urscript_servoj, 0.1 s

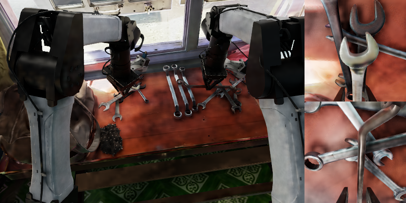R joints 12 138 120 -71 -3 98, 458 -120 30, 0 5 -100, -100 -6 0, 25. L joints -11 123 95 -61 -8 28, 411 172 34, 5 14 -99, -63 -76 -14, 27. Camera -80 0 553, 65 9 -75, 9 -100 -5
servoj([0.2151, 2.4161, 2.1005, -1.2461, -0.0498, 1.7185]) # right
rq_move(189) # right
servoj([-0.1964, 2.1491, 1.6637, -1.0621, -0.1392, 0.4858]) # left
rq_move(182) # left

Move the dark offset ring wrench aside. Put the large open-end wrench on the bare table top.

servoj([0.2098, 2.4197, 2.0945, -1.2424, -0.0593, 1.7121]) # right
rq_move(190) # right
servoj([-0.1973, 2.1487, 1.6505, -1.0629, -0.1402, 0.4850]) # left
